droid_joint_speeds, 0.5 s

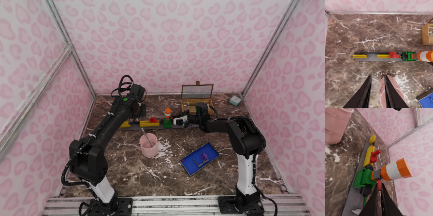R joints 20 121 68 26 -46 -73, 448 -16 102, 34 89 -31, 66 1 75, 8. L joints -20 98 91 -55 -11 -19, 404 188 207, 50 1 -87, 2 -100 0, 29. Camera -117 58 883, 63 0 -77, -1 -100 -1

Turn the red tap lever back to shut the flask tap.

[0.02, 0.10, -0.22, 0.68, 0.07, -0.22, 1.00, 0.00, 0.00, 0.00, 0.00, 0.00, 0.00, 0.70]
